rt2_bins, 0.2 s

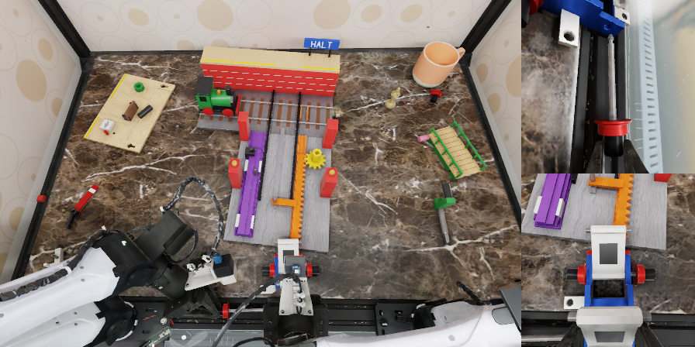R 45 -36 85, 59 0 -80, 2 -100 1, 43. L 23 117 31, -41 -61 -68, -84 -4 55, 17. Camera -3 5 702, 43 3 -90, 1 -100 -3

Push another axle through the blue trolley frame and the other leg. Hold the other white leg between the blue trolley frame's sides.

0 128 128 128 128 128 128 255 128 128 128 131 129 128 255
